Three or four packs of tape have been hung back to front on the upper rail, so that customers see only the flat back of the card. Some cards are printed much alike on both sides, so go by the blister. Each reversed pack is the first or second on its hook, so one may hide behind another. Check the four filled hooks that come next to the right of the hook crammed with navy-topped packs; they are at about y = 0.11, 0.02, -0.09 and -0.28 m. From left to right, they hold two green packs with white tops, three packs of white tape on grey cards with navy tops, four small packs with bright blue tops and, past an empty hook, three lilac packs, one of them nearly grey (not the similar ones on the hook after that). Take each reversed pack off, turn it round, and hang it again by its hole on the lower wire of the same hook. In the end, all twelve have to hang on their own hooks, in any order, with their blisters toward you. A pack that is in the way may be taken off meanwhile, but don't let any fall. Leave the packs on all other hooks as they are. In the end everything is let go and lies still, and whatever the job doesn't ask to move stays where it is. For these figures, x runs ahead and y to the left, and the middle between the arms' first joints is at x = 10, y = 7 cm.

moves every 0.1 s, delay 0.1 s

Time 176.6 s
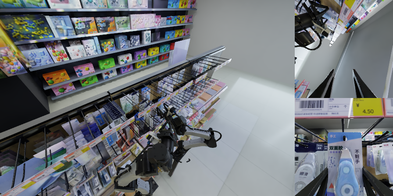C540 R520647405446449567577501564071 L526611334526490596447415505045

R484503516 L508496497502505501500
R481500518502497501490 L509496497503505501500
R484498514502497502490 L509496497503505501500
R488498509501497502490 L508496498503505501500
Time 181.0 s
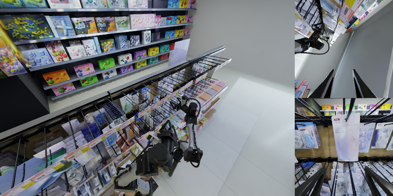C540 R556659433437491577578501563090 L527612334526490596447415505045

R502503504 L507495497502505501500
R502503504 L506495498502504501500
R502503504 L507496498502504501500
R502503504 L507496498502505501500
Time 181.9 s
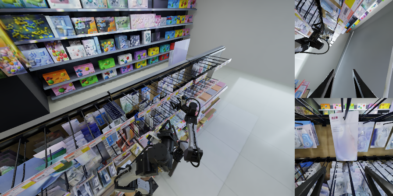C540 R556660434438492578579501562090 L527612334526490596447415505045

L507495497502505501500
L506495497502505501500
L506495497502505501500
L507495498502505501500
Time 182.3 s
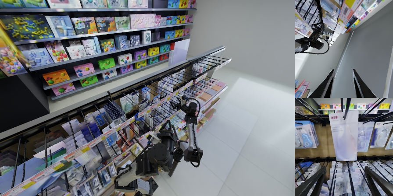C540 R556660434439492579579500562090 L527612334526490596448415505045

L507496498502505501500
R496500508502501499500 L508496497502505501500
R491501516503503497500 L508496497503505501500
R488501523504505496500 L508496497503505501500
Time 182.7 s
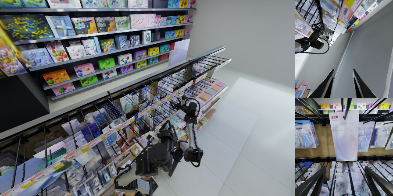C540 R553661436438493578578500563090 L527612334526490596448415505045

R490500527506507495500 L508496498503504501500
R494496525506508496500 L507494497502505500500
R496492521507507497500 L507494497502505500500
R496490519506505499500 L506494497502505500500
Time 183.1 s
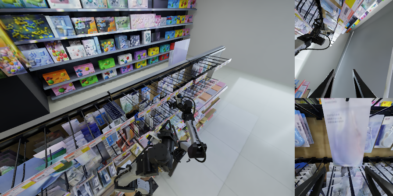C540 R549665444440496580580498560090 L527612334526490596448415505045

R494488517506504500500 L507495498502505501500
R494488513506503500500 L507495498502505501500
R495489511505502500500 L508495497502505501500
R499490506505502500500 L509496497503505501500
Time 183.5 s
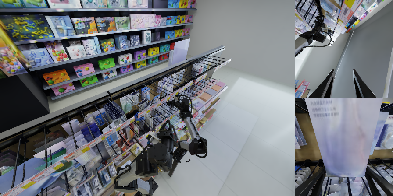C540 R547665449442496581581496558090 L526611334526490596447415505045

R501490503505501500500 L509496497503505501500
R501490500505501501500 L508496498503504501500
R501491499504500501500 L507494498502505500500
R501492500504500501500 L506494497502505500500
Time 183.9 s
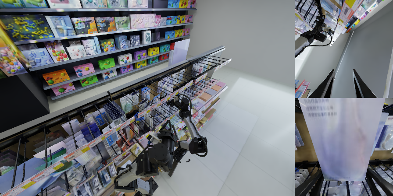C540 R547664450442495582582495557090 L527612334526490596448415505045

R500493499503500501500 L507494497502505501500
R500493499503500501500 L508495497503505501500
R501494499 L507495498503504501500
R500494499 L507496498502505501500
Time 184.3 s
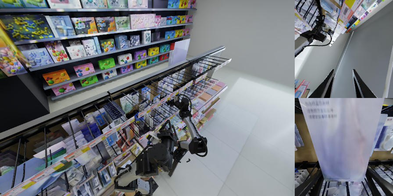C540 R547664450443494582582495557090 L527612334526490596447415505045

R500494499 L507495497502505501500
R500494499 L507495497502505501500
R500494499 L508495497503505501500
R500494499 L508496498503505501500
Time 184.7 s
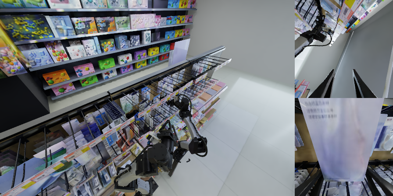C540 R547663450443494582582495557090 L527612334526490596447415505045

R500494499 L508496498502505501500
R500496499 L507495497502505501500
R500498500 L507494497503505501500
L508495497503505501500
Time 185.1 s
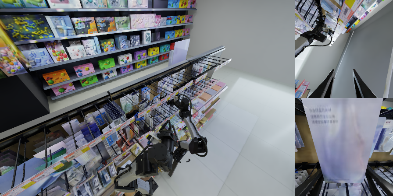C540 R547662450443492582582494557090 L527612334526490596448415505045

L507495498503505501500
L507495497502505501500
L507495497502505501500
R500500500500500500460 L507495497502505501500
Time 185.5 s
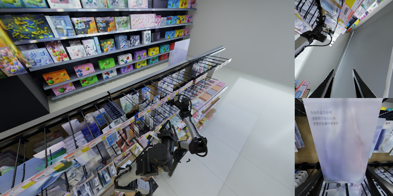C540 R547662450443492582582494557090 L527612334526490596448415505045

R500500500500500500460 L507495498502505501500
R500501500500500500460 L507495498502505501500
R500501500500500500460 L508495497503505501500
R500500500500500500460 L509496497503505501500
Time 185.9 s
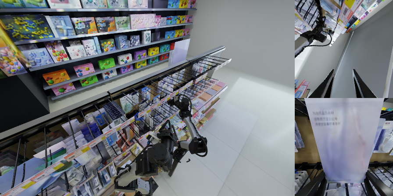C540 R547662450443492582582494557074 L526612334526490596448415505045

L509496497503505501500
L507495498503505500500
L506494497502505500500
L507494497502505500500
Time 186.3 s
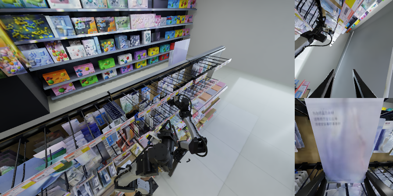C540 R547662450443492582582494557074 L527612334526490596448415505045

L507494497503505501500
L507495498503505501500
L508495498502505501500
L508495497502505501500
L508495497502505501500
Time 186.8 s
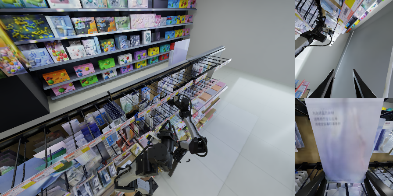C540 R547662450443492582582494557074 L527612334526490596447415505045

L508496497503505501500
L508496498503505501500
L508496498503505501500
L507494497502505501500
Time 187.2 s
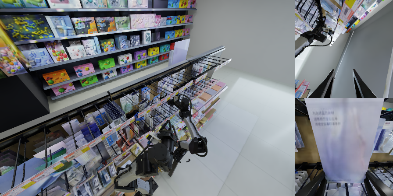C540 R547662450443492582582494557074 L527612334526490596448415505045

L508494497502505501500
R509500490 L509494500503505500500
R517500480 L510494503503505501500
R524500470 L512495504503505501500
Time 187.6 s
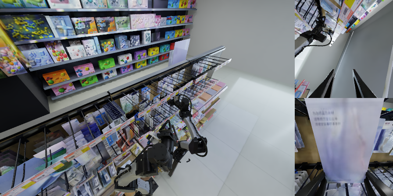C540 R549661449443491582582493556074 L526611334525489596447415504045

R525502464 L514495504502507501500
R521501468498498501490 L515496501502507501500
R516499473498497501490 L513496499502507501500
R512496477498497502490 L512497497502507501500
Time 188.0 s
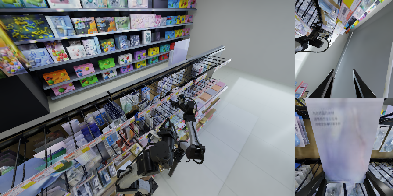C540 R557661440444491583583492555074 L527611336525489596447415504045

R511496478498497502490 L510496497502507501500
R510497479498496502490 L509496497502506501500
R510498479497496502490 L509496497502506501500
R507501482496496502490 L509495498502506500500
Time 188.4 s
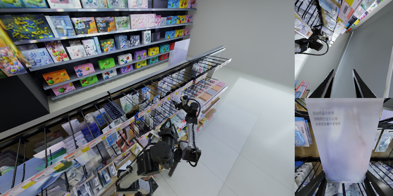C540 R564658434445490583584491554074 L528611336525489596447415505045

R504503483496495502490 L509495498502506500500
R499507486497495502490 L509495497502506501500
R498513489497496502490 L508495497502505501500
R497523492497496502490 L508495498502505501500
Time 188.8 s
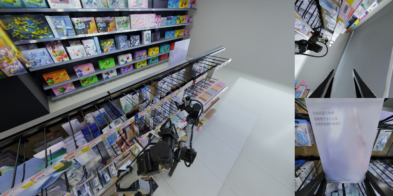C540 R565658431444490582583491555074 L528611336526489596447415505045

R500531495497497502490 L508496498502505501500
R504530492498498501490 L508496498502505501500
R507527490 L508496498502505501500
R502508484507499500490 L508496497502505501500
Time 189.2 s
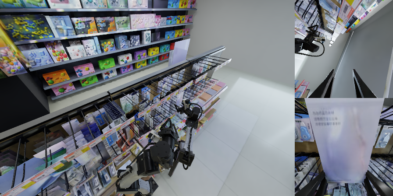C540 R567667428445490583583492555074 L528611336526490596447415505045

R493492479516499499490 L508496497502505500500
R486478475525500498490 L508496498502505501500
R485469473531502497490 L507496498502505501500
R486464472535504498490 L508496498502505500500
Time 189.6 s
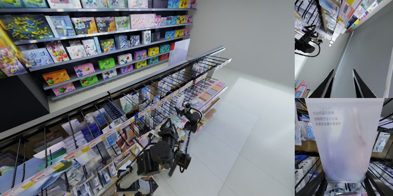C540 R562662420442473577582475552074 L528611336526490596448415505045

R489461471536506499490 L508496497502505500500
R492460471536507500490 L508495497502505500500
R494459470537509500490 L508495498502505500500
R494460470537510500490 L507495498502505500500
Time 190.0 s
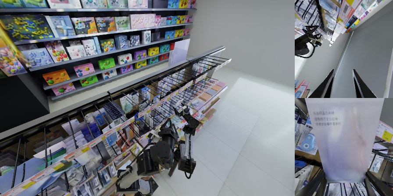C540 R556649410441448561580456540074 L528611336526490596448415505045

R494461470536511501490 L507495498502505500500
R494459469536512501490 L508495497502505500500
R495457469536514501490 L508496497502505500500
R493452467536515501490 L508495498502505500500
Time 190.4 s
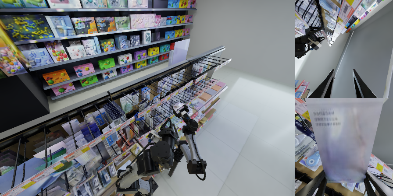C540 R551639398441430540580445523074 L528611336526490596447415505045

R491450467535515501490 L507496498502505501500
R489451469532515501490 L507495498502505500500
R487453472530517500490 L508495497502505500500
R485456475525517500490 L508495497502505500500
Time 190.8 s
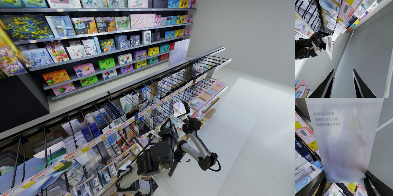C540 R547621382445417510583444498074 L528611336526490596448415505045

R481460478521517499490 L508495498503505500500
R478465484516517497490 L507495498503505500500
R473469488513517495490 L507495498502505500500
R471480498508517493490 L507494497502505500500
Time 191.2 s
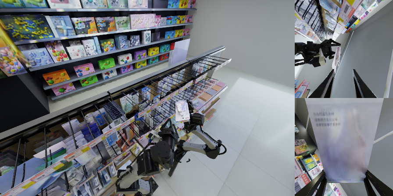C540 R546604368451413490587453482074 L528612336526490596448415505045

R471489503504515492490 L507494497503505500500
R474502511500514492490 L507495497502505500500
R479506513498511492490 L507495498502505501500
R483508513497508493490 L507495498502505501500
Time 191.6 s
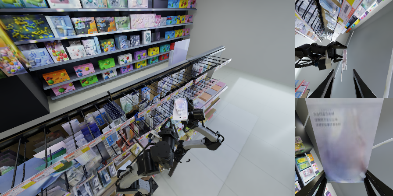C540 R542600366448415490584453472074 L528611336526490596447415505045

R486507511497506494490 L507495498502505501500
R489506509497504495490 L508495498502505501500
R490505509497503496490 L508495498502505500500
R490505508497503496490 L508495498503505500500
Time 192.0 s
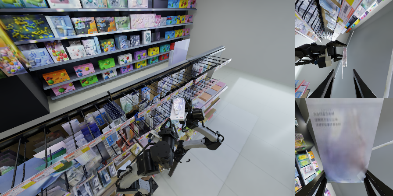C540 R541600367447416491582452470074 L528611336526490596448415505045

R490505508497503496490 L508495498503505500500
R490505508497502496490 L508495498502505500500
R490505508496502496490 L507494497502505500500
R490505508496502496490 L507494497503505500500
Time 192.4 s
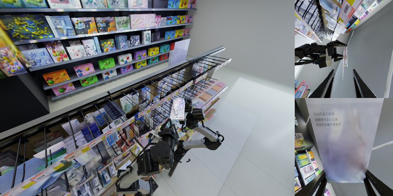C540 R541600367447416491582452469074 L528611336526490596447415505045

R491505508496502496490 L507495497502505500500
R490505508497502496490 L507495498502505501500
R490505508497502496490 L507494498502505500500
R490505508497502496490 L507494498502505500500
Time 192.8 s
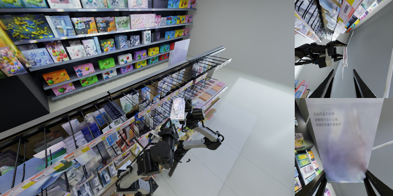C540 R541600367447416492582452470074 L528611336526490596447415505045

R490505507497502496490 L508495498502505501500
R491505507497502496490 L508496498502505501500
R491505507497502496490 L508496498502505501500
R495503504498501498505 L516493503504504504495
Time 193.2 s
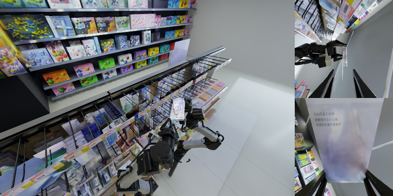C540 R541600367447416492582452469074 L528611336526490596447415505044

R499501501500500500500 L524490509506503507495
L526489512505503507495
R498501502 L525490512505505505500
R495503502 L518492506504507503500
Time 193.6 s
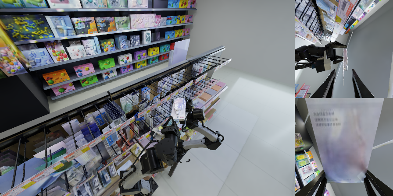C540 R543600367449414491583454469074 L533610340522489597451413502039

R493504503499500497500 L513495501503508503500
R493505503498500496500 L506493497503507501500
R492505503498500496500 L504492496503506500500
R492505503498500496500 L504493497502506500500
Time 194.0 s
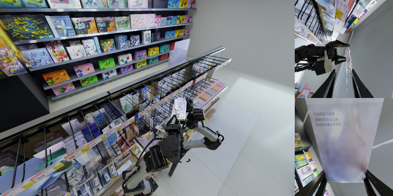C540 R543599367450414491584455469074 L535610341525489596453412502039

R492505504498500496500 L504494497502506500500
R492505504498501496500 L504494497502505500500
R492505504498501496500 L506495498502505501500
R492505504498501496500 L506495498502505501500
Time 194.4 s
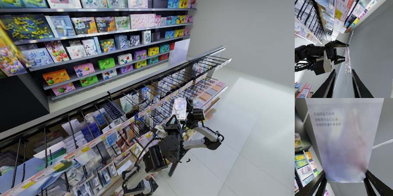C540 R543599366450414490584455469074 L534610341525489596453412502039

R492505505498501496500 L506495498502505501500
R492505505498501496500 L507495498502505500500
R492505505498501496500 L507495498502505500500
R492505504498501496500 L507495498502505500500
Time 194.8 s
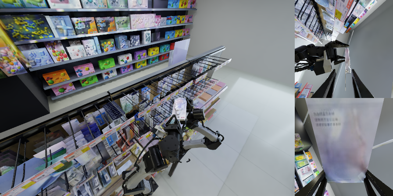C540 R543599366450414490584455469074 L534610341525489596453412502039

R496503502499500498500 L512492496502504500500
R500501501500500500500 L517490494501503500500
L515490495
R497502501 L510493496
R495503502499500497500 L508498499501501504500
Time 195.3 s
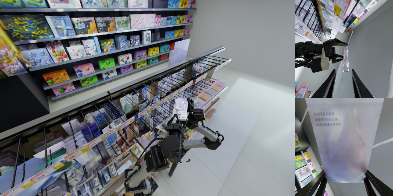C540 R544599366453413489585458469074 L537608341524489596451413502039

R493504503499500496500 L504497497502502503500
R492504503499500496500 L502495497502503502500
R492504503498500496500 L503496497502504502500
R493504503498500496500 L504496497502504501500
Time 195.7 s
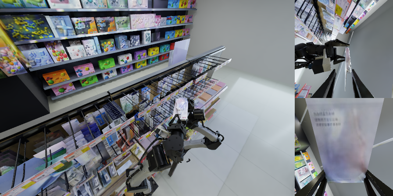C540 R545598366453413489585458469074 L537608341523490597452412502039

R493504504498500496500 L504495497502504501500
R493504504498500496500 L504495497502504501500
R493504504498500496500 L504495497502504501500
R492504503498500496500 L504495497502504501500
R493504503498500496500 L504495497502504501500
R493504504498500496500 L504496497502504502500
R493504504498501496500 L506498498502504502500
R492504504498500496500 L506499498501503502500
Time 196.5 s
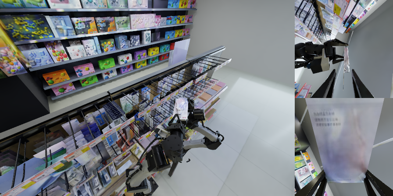C540 R545598366453413489585458469074 L537607340525489596453412502039

R493504504498500496500 L505500499
R493504504498501496500 L504500499
R493504504498500496500 L504500499
R493504504498500496500 L504500499
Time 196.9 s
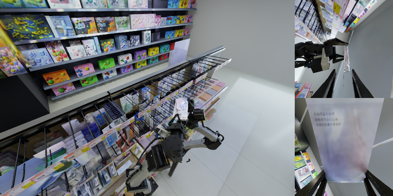C540 R545598366453413489585458469074 L537607340526489596453412502039

R492504504498500496500 L504500499
R492504503498500496500 L504500499
R493504503498500496500 L504500499
R493504504498501496500 L504500499
R493504504498501496500 L504500500
R493504504498501496500 L504500500
R493504504498501496500 L503500500
R492504504498500496500
R494504504499500497500
R495503503
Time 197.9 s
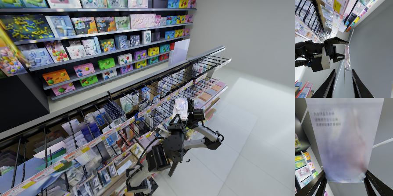C540 R544599366451413490585456469074 L538607340526489596453412502039

R496503502
R496503501
R496502501
R496502501
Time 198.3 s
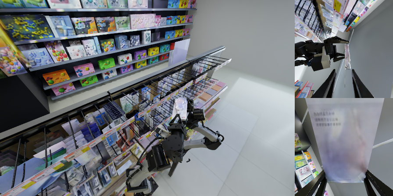C540 R544599366451413490584456469074 L538607340527489596454411503039

R496502501
R496503501
R496503501
R496502501
R496502501
R496502501
R498501501 L500500500500500500495
R500500500500500500500 L500500500500500500495
L500500500500500500490
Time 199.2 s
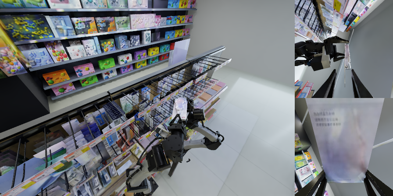C540 R544599366451413490584456469074 L538607340527489596454411503035

L500500500500500500490
L500500500500500500490
L500500500500500500490
L500500500500500500490
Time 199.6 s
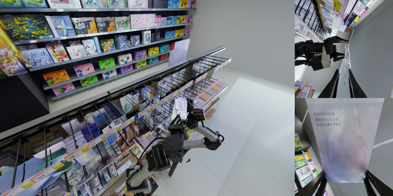C540 R544599366451413490584456469074 L538607340527489596454411503020

L500500500500500500490
L500500500500500500492
L500500500500500500494
L500500500500500500495
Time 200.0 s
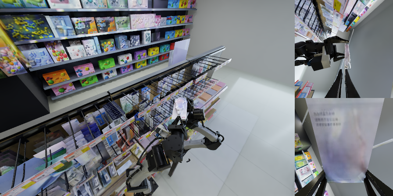C540 R544599366451413490584456469074 L538607340527488596453412503006

L500501500500500500495
L501502500
L502502500
L501502501
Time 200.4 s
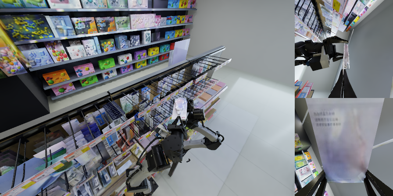C540 R544599366451414490584456469074 L538607340527488596453412502002

L501502501500500500505
L501502500
L502502500
L502502500
L502502500
R500500501500500500519 L502502500
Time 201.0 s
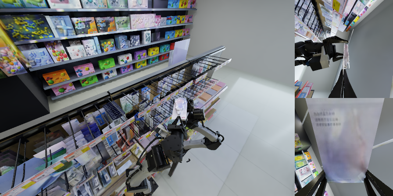C540 R544599366451413490584456469074 L538607340527488596453412502002

R500500501500500500519 L502502500
R500500501500500500514 L501502500
hold
hold
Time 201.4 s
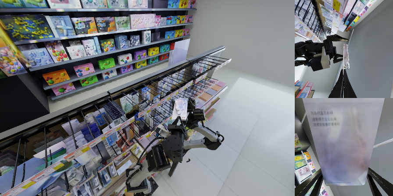C540 R544599366452413489585457469092 L538607340527488596454411502002

R498501501
R505516501
R512530501
R509533494504497496500 L496500501506498519500
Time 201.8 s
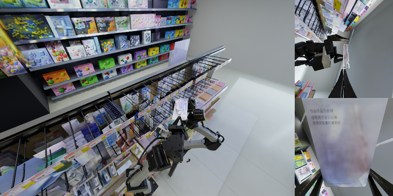C540 R545604368451413493583456467092 L539608340527489596456410502002

R505524484510492494500 L493500502512495540500
R497517477514488492500 L492500503517494558500
R491519476516486488500 L492502504520492568500
R488522476516485486500 L494503504522492573500
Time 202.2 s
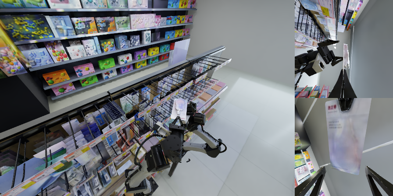C540 R548607364449416482583457465092 L537608341527489596495401490002

R486523478517486485500 L494503503523492575500
R484525479516485484500 L494502503523492576500
R483525480516486484500 L495502503524492576500
R487521485511489487500 L496503504524492577500
